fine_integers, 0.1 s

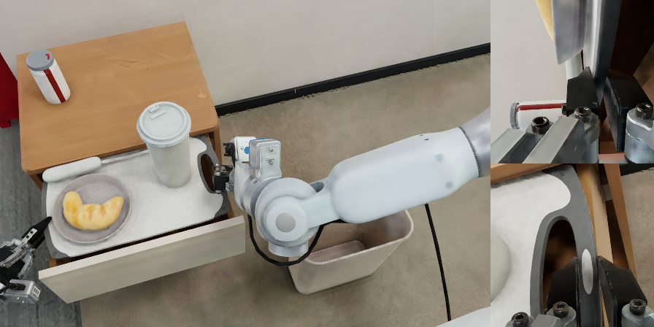R 566 -40 358, 74 14 -66, -6 -96 -26, 13. L 563 296 357, 65 -76 -3, -3 1 -100, 7. Camera 92 77 1134, 51 -18 -84, -34 -94 0
56620,-4012,35769,-26633,2331,-11732,1331,56322,29558,35660,-6884,18383,-17998,671

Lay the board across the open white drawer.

56423,-4044,34943,-26532,2307,-11941,0,56227,29470,34917,-6726,18288,-18011,0
